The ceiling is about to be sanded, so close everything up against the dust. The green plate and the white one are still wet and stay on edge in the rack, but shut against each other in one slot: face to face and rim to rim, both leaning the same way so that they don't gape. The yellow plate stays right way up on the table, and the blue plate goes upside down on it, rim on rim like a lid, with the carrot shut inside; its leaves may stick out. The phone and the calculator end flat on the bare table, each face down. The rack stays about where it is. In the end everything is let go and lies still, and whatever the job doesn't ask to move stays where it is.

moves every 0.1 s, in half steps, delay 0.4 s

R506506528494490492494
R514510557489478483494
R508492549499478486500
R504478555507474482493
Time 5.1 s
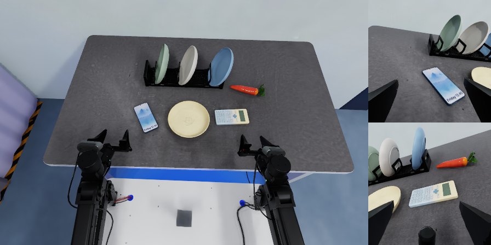C563 R569690332481524595593536510092 L434686336519521596596478486092

R511492563497472480493
R509494551498478484500
R509496551499476483494
R514504560492472481495
R511502547495478484500
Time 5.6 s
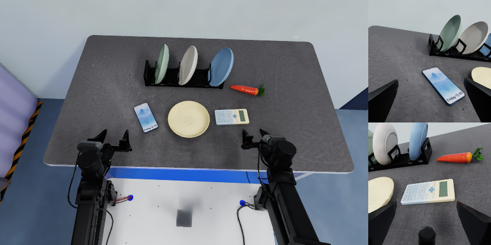C563 R573694344471537588594528519081 L434686336519521596596478486092

R510506545493478485495
R513514556488474481495
R512510544492480486500
R509514541491478485500
R512514554487472483500
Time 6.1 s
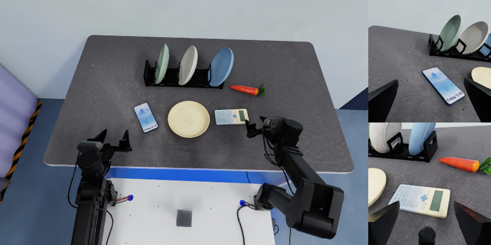C563 R576694356461545580592518534075 L434686336519521596596478486092

R510512543490478487500
R509516538489478486493
R512518551485474484493
R509512541490480487500
R509518538486478485500
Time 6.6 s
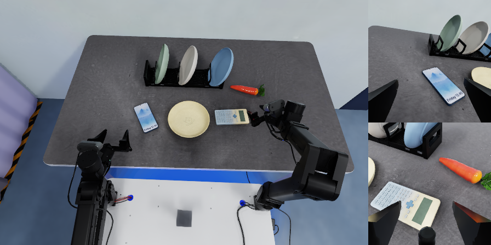C563 R579696369455557569587509549072 L434686336519521596596478486092

R515520552484474482500
R512516539489480486500
R510522533486480485495
R514520550484476482495
R509518538487480487500
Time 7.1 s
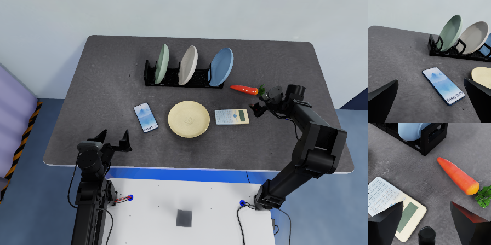C563 R583697382452568556578503563066 L434686336519521596596478486092

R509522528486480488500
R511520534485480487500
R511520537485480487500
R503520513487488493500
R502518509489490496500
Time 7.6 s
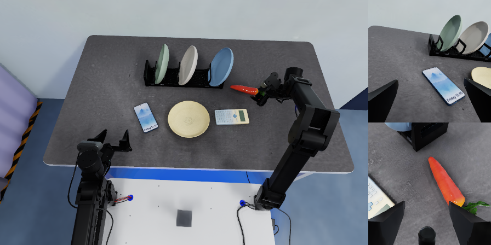C563 R586699392453577544568499574061 L434686336519521596596478486092

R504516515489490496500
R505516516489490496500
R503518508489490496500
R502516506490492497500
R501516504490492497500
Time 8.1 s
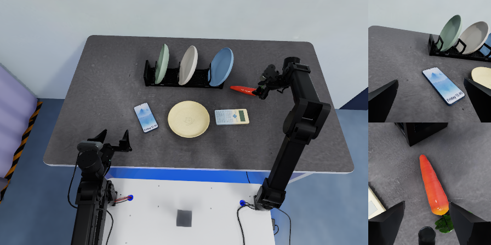C563 R588700401456583535559498580061 L434686336519521596596478486092

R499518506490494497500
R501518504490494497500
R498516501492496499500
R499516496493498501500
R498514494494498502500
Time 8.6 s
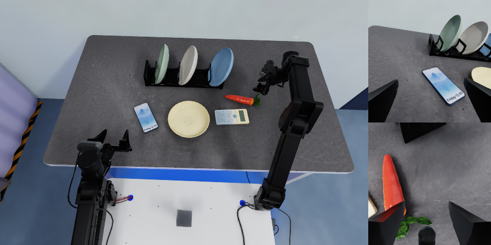C563 R589701404458586529555498584061 L434686336519521596596478486092

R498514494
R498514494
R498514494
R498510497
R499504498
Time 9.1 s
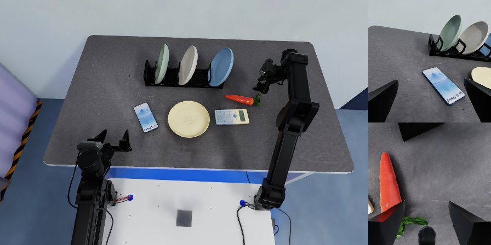C563 R589701405459587527553498585061 L434686336519521596596478486092

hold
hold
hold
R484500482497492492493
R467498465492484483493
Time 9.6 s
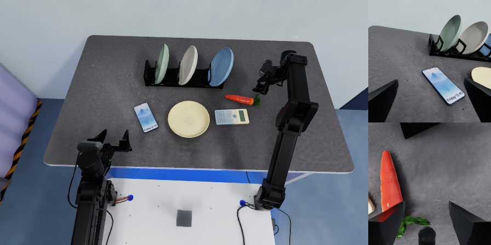C563 R589703405458587525553501585061 L434686336519521596596478486092

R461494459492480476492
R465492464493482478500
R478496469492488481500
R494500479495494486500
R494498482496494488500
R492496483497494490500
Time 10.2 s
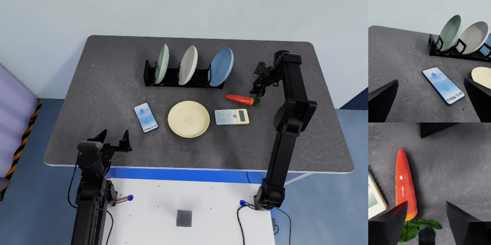C563 R582703399464592517543500590052 L434686336519521596596478486092

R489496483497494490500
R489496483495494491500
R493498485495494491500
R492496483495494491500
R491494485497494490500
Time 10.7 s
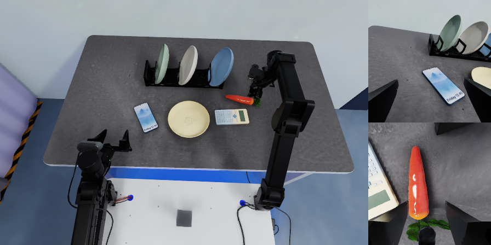C563 R579702395471595512538500592051 L434686336519521596596478486092

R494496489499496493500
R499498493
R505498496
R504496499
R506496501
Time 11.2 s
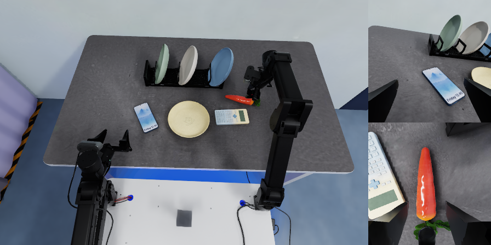C563 R576702392475596509534501594051 L434686336519521596596478486092

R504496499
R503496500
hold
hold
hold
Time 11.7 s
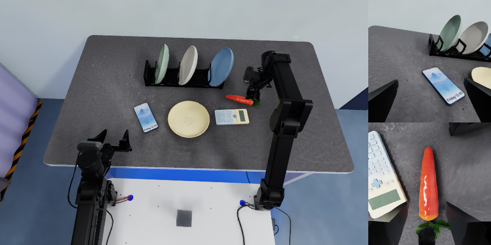C563 R577702391475597508534500594051 L434686336519521596596478486092

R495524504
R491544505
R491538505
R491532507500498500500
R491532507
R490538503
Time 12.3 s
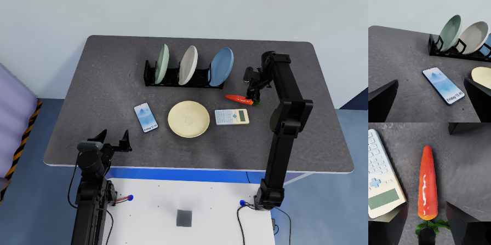C563 R577705391476597509534500594051 L434686336519521596596478486092

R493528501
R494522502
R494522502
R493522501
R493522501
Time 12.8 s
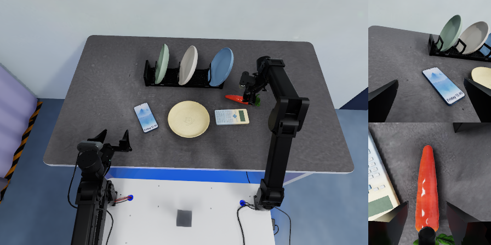C563 R575712392476597509532500595051 L434686336519521596596478486092

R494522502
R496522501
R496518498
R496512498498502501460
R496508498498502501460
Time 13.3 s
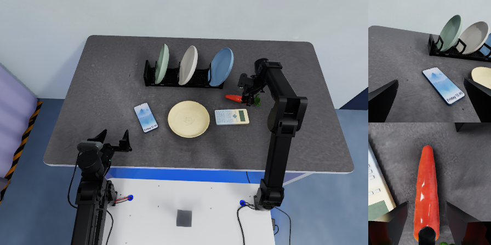C563 R574715393476597509532499595051 L434686336519521596596478486092

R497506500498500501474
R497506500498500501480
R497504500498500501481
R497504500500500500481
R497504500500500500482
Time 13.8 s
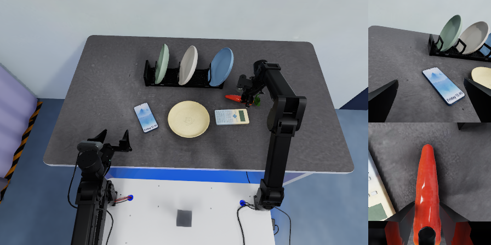C563 R574717393476597509533499595031 L434686336519521596596478486092

R497504500
R497504500
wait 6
R496476495
R491448489
R473434478
R456428476
R442448471500502500490
R436466466
R440474468
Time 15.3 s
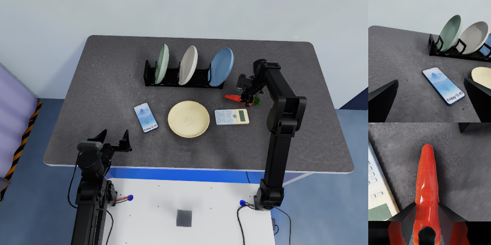C563 R572711391476597509532500595029 L434686336519521596596478486092

R442476471
R439476474
R436478473503504500490
R436480473
R436482473
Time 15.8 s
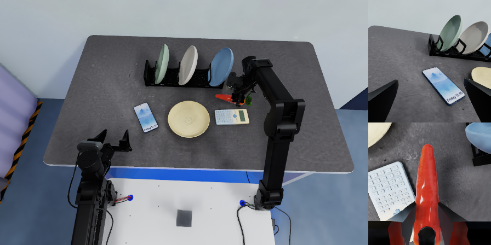C563 R556704384475597507532501595029 L434686336519521596596478486092

R436484476
R436486476
R436490476503506500490
R436492476
R435494475
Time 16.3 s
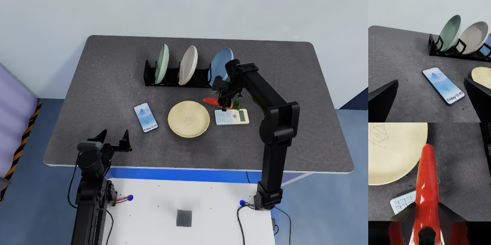C563 R539702377475597507532501595029 L434686336519521596596478486092

R435496475
R440498478
R441506480
R444512483
R460512488
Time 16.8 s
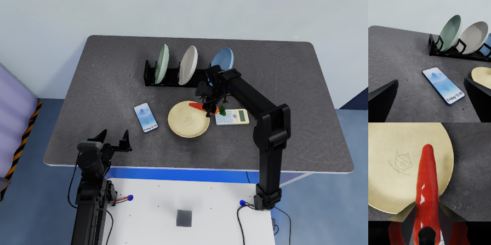C563 R523702370475597507534502594029 L434686336519521596596478486092

R472518494
R482522499
R479524499
R487512500
R495508506
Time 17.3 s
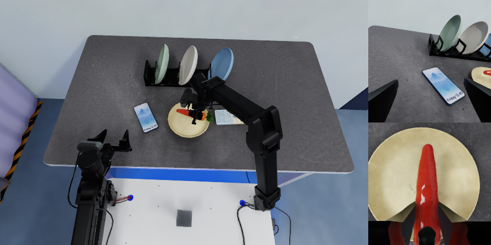C563 R511706365475597508534501594029 L434686336519521596596478486092

R501510507
R499514506
R499512506
R499510506
R499510506
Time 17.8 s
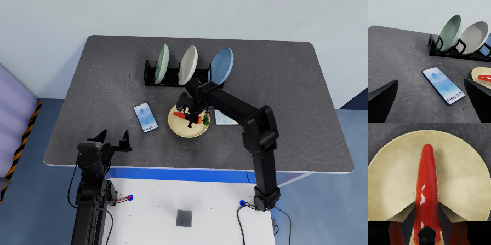C563 R508711363475597508535501594029 L434686336519521596596478486092

R499506506
R501502507
R502504506
R502502503502502499523
R502500503502502499523
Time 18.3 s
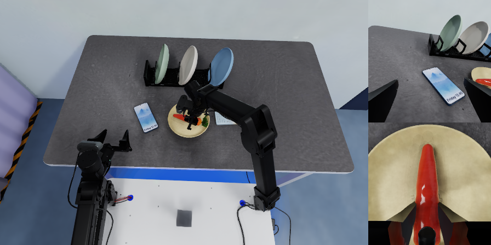C563 R507715363475597508535501594029 L434686336519521596596478486092

R502500503502502499517
R504496505
R504496505
R502496503
R501496504
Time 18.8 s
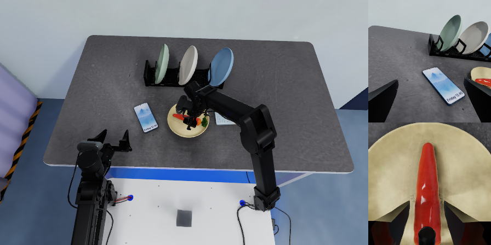C563 R507716363475597508535501594050 L434686336519521596596478486092

R502496503
R500496503
R500496503
hold
hold
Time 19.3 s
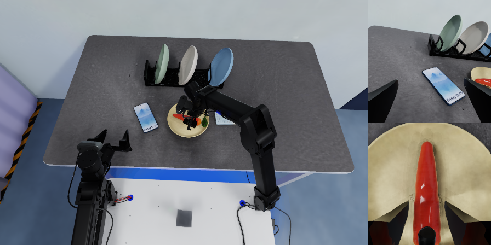C563 R508716364476597509535501593050 L434686336519521596596478486092

R508468501501502502500 L512510509490494500500
R516440501501504502500 L525522519480488503500
R516434501501506502500 L519518521480484503500
R525442503502512503500 L518514527478478502500
R538448503504518505500 L526520530474476500500
R552454515509528508500 L533526533471474502500
R558468519510532510500 L531526534471472502500
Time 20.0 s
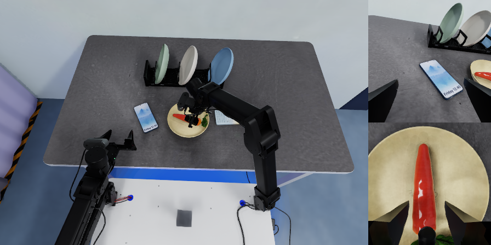C563 R509707365474596512538499593050 L439690338516533593597479491092

R557476524511536511500 L533526533470472500500
R556476527513536513500 L535530531470474500500
R556474530515538513500 L534534527468474502500
R556474530515538513500 L535536526467474503500
R552476528515534513500 L530534522467476503500
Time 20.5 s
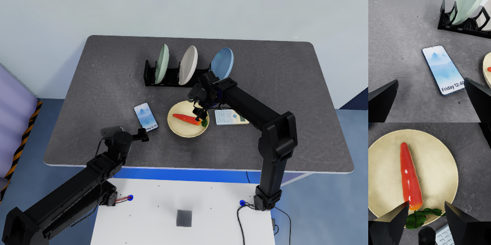C563 R521697368472593523556496583050 L447697345499556583598482512092

R544478524514530512500 L523530517472480504500
R536482520510524510500 L519526511475484504500
R520490512506514505500 L510520503484490502500
R519492511505512504500 L508516501487492503500
R517492509505512504500 L510516503487492503500
